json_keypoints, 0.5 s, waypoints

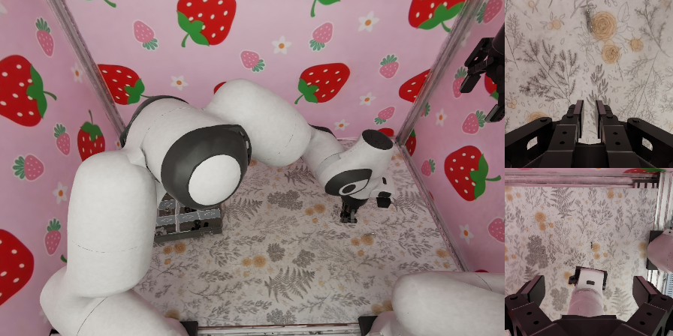R 321 -385 519, 0 0 -100, -100 -1 0, 85. L 323 -223 100, -1 0 -100, -99 16 1, 13. Camera -114 53 866, 64 0 -77, -2 -100 -2
{"right": {"points": [321.6, -384.9, 638.9, 373.7, -384.8, 518.7, 268.7, -385.9, 519.0]}, "left": {"points": [323.6, -222.4, 219.6, 306.5, -220.3, 99.7, 338.9, -225.7, 99.5]}}

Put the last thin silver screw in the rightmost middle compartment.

{"right": {"points": [321.3, -385.1, 639.0, 373.7, -384.9, 518.9, 268.7, -385.9, 519.1]}, "left": {"points": [306.1, -316.1, 195.0, 289.8, -317.4, 75.0, 322.5, -314.0, 75.0]}}
